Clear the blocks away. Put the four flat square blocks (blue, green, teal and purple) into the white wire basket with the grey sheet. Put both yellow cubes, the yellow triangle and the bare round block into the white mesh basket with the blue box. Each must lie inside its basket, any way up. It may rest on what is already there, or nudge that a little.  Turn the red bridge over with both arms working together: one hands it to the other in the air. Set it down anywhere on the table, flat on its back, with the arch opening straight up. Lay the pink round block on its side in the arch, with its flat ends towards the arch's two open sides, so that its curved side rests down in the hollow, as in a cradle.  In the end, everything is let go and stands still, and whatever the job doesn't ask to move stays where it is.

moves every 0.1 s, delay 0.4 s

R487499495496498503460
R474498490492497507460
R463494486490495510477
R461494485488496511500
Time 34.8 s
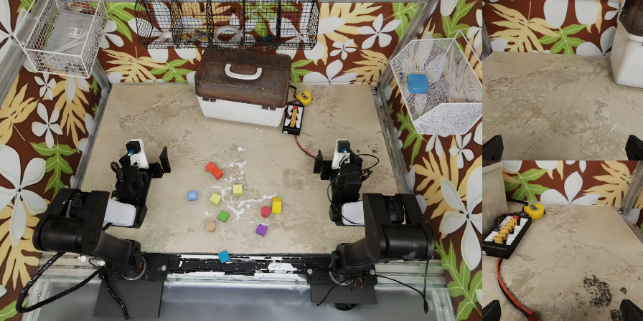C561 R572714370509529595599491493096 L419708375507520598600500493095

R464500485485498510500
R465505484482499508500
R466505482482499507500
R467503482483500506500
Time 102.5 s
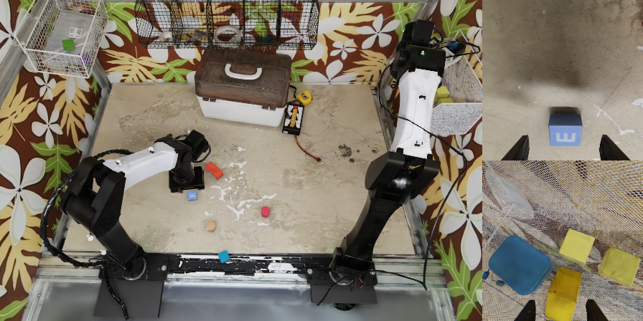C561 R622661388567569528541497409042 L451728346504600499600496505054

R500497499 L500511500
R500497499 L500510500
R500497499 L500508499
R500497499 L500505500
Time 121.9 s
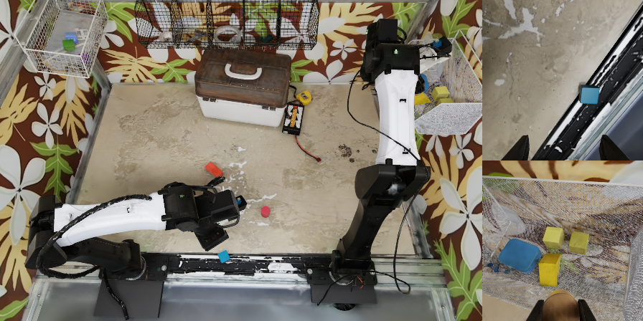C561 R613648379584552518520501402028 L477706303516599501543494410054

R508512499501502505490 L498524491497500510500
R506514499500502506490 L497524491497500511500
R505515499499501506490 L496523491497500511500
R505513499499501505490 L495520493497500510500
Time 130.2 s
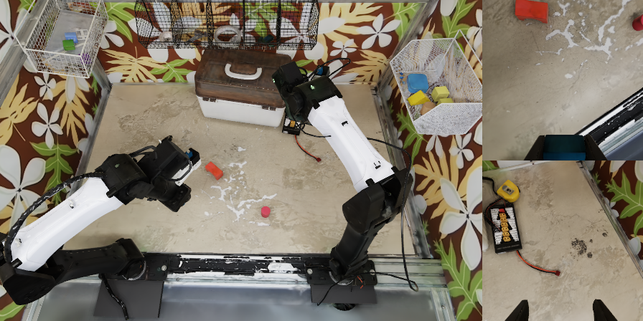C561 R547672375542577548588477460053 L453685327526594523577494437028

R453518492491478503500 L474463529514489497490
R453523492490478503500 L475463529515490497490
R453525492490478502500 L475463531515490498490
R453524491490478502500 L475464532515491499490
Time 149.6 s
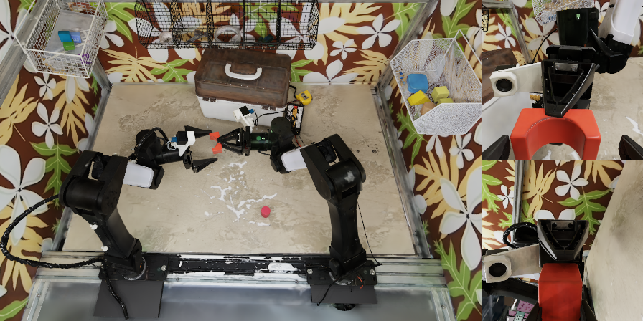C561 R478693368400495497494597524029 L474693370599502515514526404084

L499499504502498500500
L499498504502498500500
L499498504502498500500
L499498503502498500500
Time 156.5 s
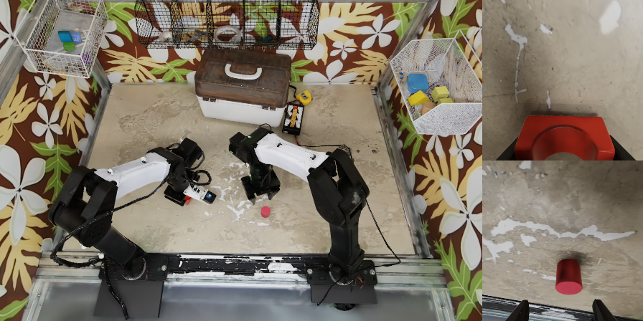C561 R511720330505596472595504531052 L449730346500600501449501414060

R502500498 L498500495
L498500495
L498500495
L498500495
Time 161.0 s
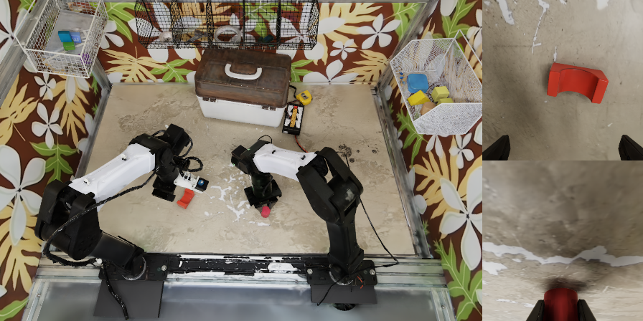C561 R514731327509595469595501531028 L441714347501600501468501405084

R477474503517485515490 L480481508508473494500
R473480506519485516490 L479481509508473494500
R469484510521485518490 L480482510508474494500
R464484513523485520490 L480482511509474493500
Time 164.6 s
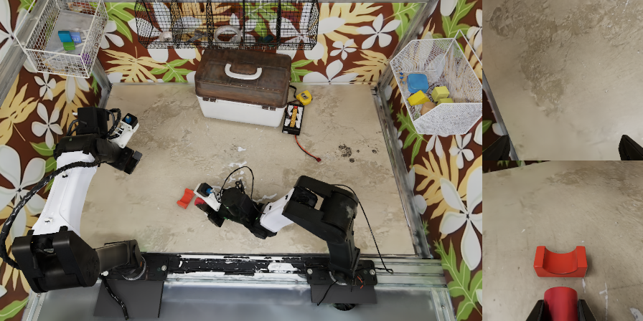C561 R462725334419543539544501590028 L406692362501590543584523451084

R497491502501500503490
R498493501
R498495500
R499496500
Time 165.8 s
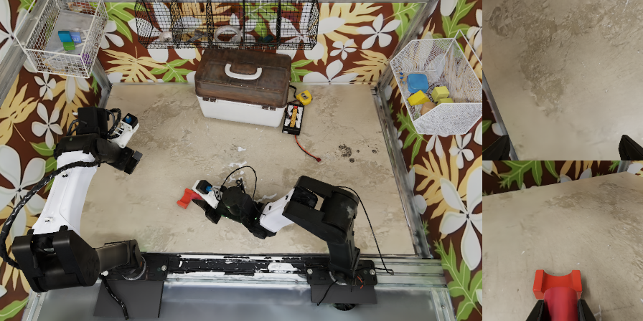C561 R460719336416534542544499590028 L406693362501590543584523451084

R500503499
R500503499
R500503499
R489504504
R479506507
R479507507
R481519506499501497490
R485528503497501494490
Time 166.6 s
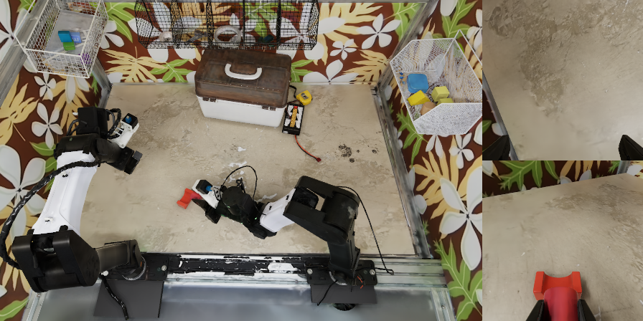C561 R459719336416534542544499590028 L406693362501590543584523451084

R485528503497501494490
R489527501498501495490
R493527500498501496490
R496529499498501496490
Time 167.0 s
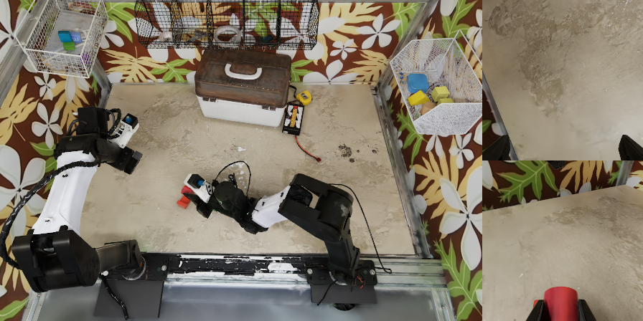C561 R452717340415531543544499590028 L406693362501590543584523451084

R496526499499501497490
R497522499
R497519500
R498517500
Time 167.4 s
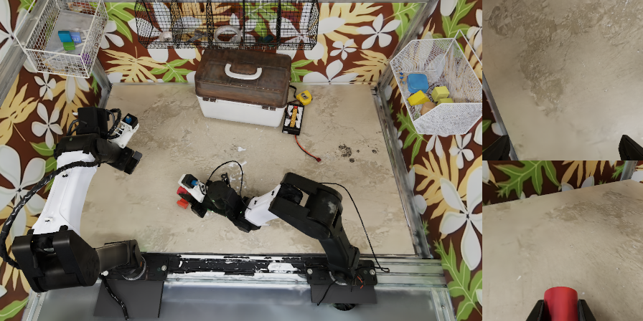C561 R449721341416533542544499590028 L406693362501590543584523451084

R498514499
R498511499
R499509500
R499510499
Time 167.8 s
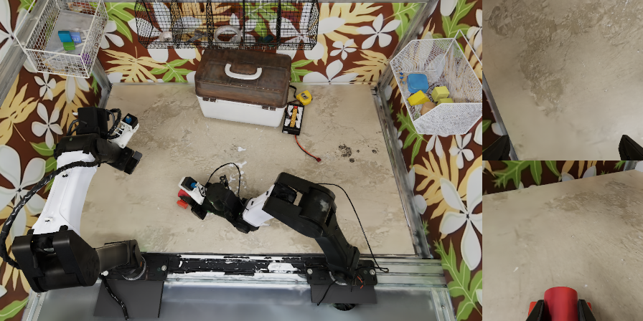C561 R449725341416535541544499590028 L406693362501590543584523451084

R499510499
R499511499
R499510499
R499505500
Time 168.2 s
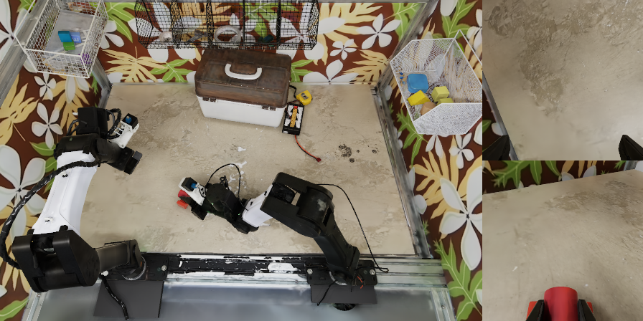C561 R448725341416534542544499590028 L406693362501590543584523451084

hold
R499497501
hold
hold
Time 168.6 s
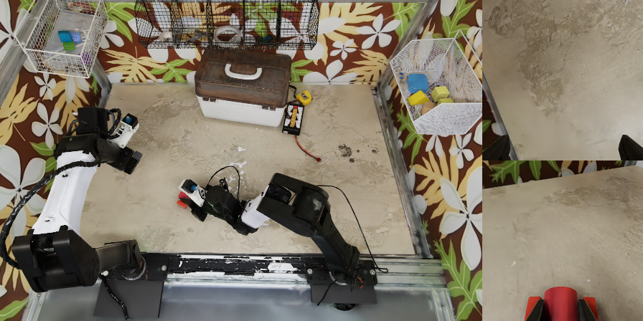C561 R448728340417536542544498590028 L406693362501590543584523451084

hold
R501501499499500500514
R501501499499500500511
R501501499499500500510
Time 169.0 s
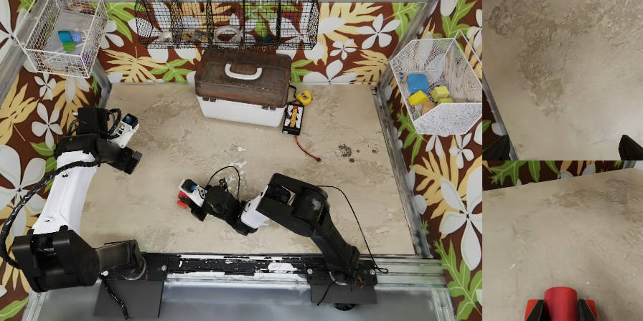C561 R448727341416534543545498589028 L406693362501590543584523451084

hold
hold
hold
hold
hold
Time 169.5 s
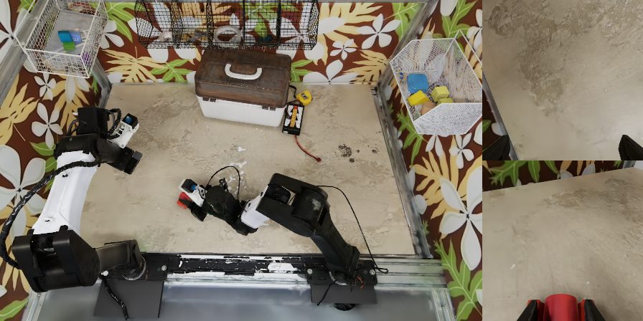C561 R448727341416534543545499589039 L406693362501590543584523451084

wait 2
R502482499
R503464499500500499500
R517446492498500495500
R530433486497500493500
R543436480495500488500
R550451477493500484500
R539485482493500483500
R527512488493500484500
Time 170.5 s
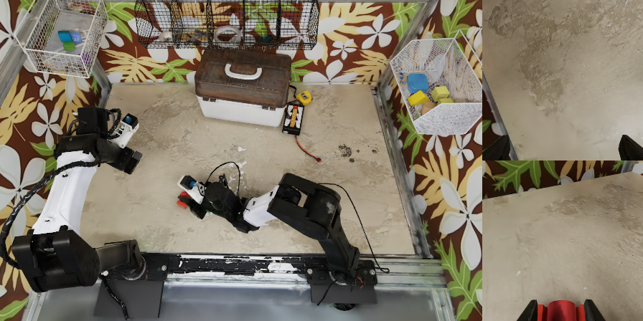C561 R450717340416535542545499589039 L406693362501590543584523451084

R515529494494500485500
R510526497495500488500
R507517498497500493500
R505512499498500495500
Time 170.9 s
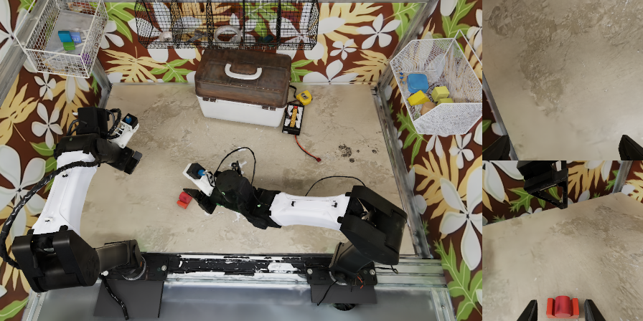C561 R460694334417538541544499590039 L406693362501590543584523451084

R504508500499500496500
R503506500
R501503501
R500501501
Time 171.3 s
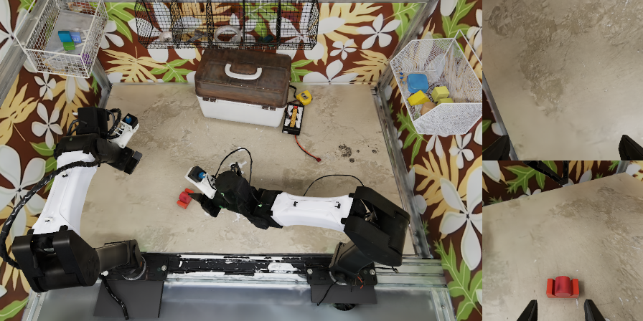C561 R462698333420546540544499590039 L406693362501590543584523451084

hold
R500498501
R499498501
R499498501
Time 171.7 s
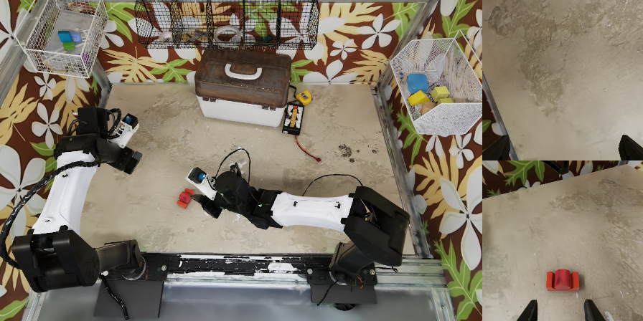C561 R463700332422549539544499590039 L406693362501590543584523451084

R499498501
R499498501
R499498501
R499498501
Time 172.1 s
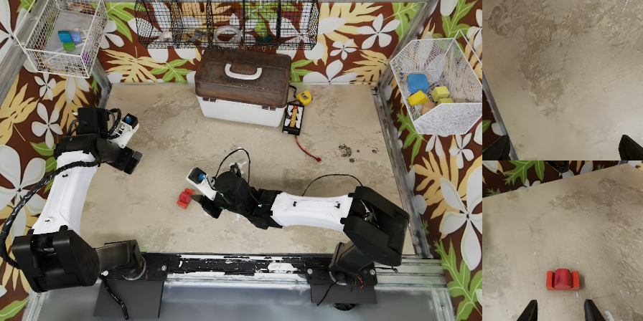C561 R463701332422549539544499590039 L406693362501590543584523451084

R499498500
R499498500
R499498500
R500498501
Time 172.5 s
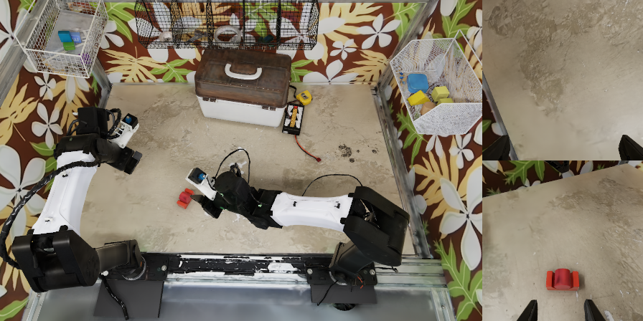C561 R463701332422549539544499590039 L406693362501590543584523451084

R500498501
R499498501
R499498500
R499498500
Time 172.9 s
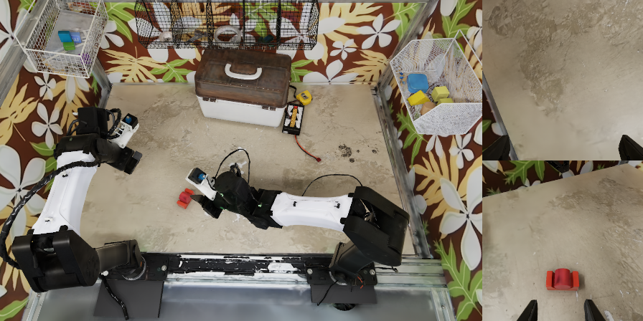C561 R463701332422549539544499590039 L406693362501590543584523451084

R499498500
R500498501
R500498501
done
